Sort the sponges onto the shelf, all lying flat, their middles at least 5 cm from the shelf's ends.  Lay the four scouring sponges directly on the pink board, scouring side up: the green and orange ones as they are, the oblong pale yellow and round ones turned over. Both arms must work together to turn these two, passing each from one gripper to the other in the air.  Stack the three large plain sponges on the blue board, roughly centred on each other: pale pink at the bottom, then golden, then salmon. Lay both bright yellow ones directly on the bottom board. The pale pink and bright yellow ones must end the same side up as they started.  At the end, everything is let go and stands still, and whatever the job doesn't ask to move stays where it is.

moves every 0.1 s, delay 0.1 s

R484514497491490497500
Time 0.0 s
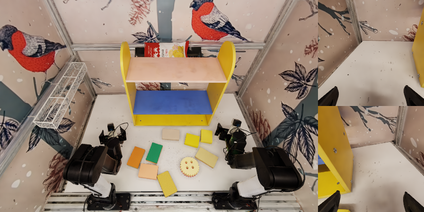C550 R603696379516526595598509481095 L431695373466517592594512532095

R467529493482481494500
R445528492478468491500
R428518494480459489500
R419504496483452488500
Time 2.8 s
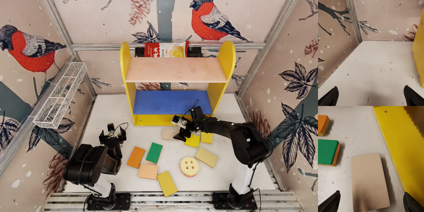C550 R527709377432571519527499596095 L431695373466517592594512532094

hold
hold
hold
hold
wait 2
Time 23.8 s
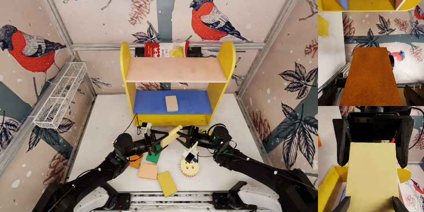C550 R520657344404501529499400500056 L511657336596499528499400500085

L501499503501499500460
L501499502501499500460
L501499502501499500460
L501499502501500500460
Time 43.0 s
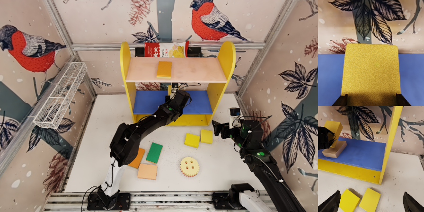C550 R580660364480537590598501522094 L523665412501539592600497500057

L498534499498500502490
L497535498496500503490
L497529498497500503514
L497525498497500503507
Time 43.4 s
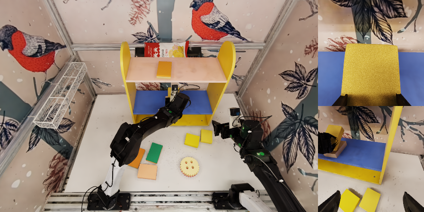C550 R580660364480537590598501522094 L523671412501540592600497500057

L497520498497500502524
L497517498498500502516
L497516498498500502511
L497516498497500502500
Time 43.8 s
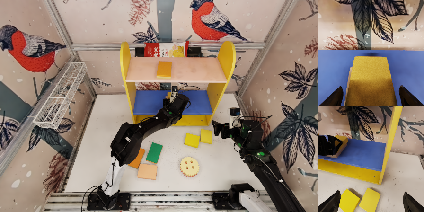C550 R580660364480537590598501522094 L523673412501540592600497500081

L497515497497500503500
L497515498497500503500
L496513492497500503500
L495509487497499502500
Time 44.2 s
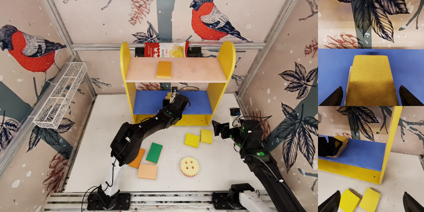C550 R580660364480537590598501522094 L523674411501540591600498500082

L498499477498500501500
L503485469500501500500
L508471459500508498500
L515460452501514497500
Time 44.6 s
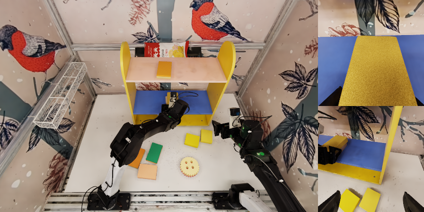C550 R580660364480537590598501522094 L521682406498545589600503501082

L515458447498524497500
L515464445495533498500
L515474440493543501500
L518480434492551503500
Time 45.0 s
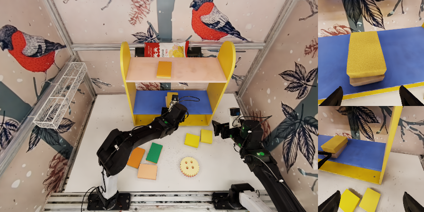C550 R580660364480537590598501522094 L523673392516548586598501481082

L523490426493557504505
L523497421494559505505
L522510415495560507508
L520518412496561508505
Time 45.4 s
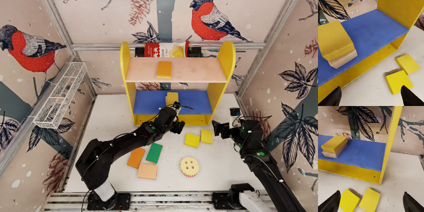C550 R580660364480537590598501522094 L526673372551556565578501438087

L516527411497560508506
L513532411498560508500
L513533417501556505500
L515531423504554502500
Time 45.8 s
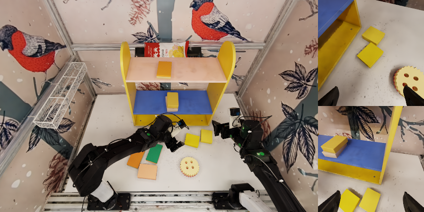C550 R580660364480537590598501522094 L528685350569566529537503407093

L517541432502545501500
L519555439498538503500
L515548455497526503500
L511531469497517500500
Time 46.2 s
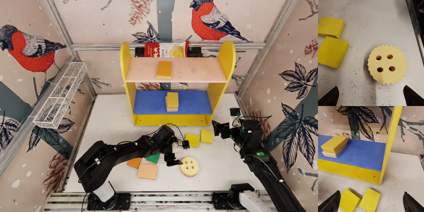C550 R580660364480537590598501522094 L531705331568574498496501400093

L510504483499510496500
L510492489500507494500
L509491488499507495500
L507493487498507496500
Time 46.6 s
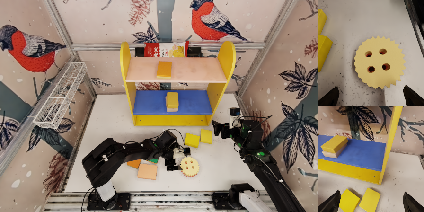C550 R580660364480537590598501522094 L531708330568574497493502400093

L506494487497507496500
L506494487497506496500
L505494489498505497500
L504495492498504498500
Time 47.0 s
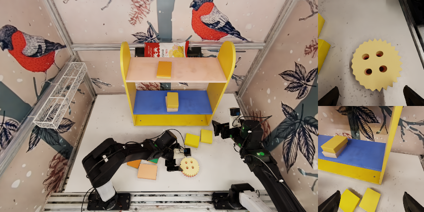C550 R580660364480537590598501522094 L532707328569572494490501401093

L502496496
L501497499
L500498501
L500498502
